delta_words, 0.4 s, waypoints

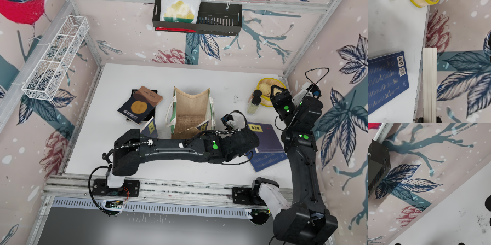R 376 583 476, -7 20 98, 64 76 -11, 44. L 277 655 311, 71 47 52, 50 -86 9, 8. Camera 889, 2 87 49, 100 -3 0

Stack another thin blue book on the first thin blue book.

R right 0 tipaway 0 L right 70 down 80 away 10 tipaway 1 ccw 2 tipright 8 close 8
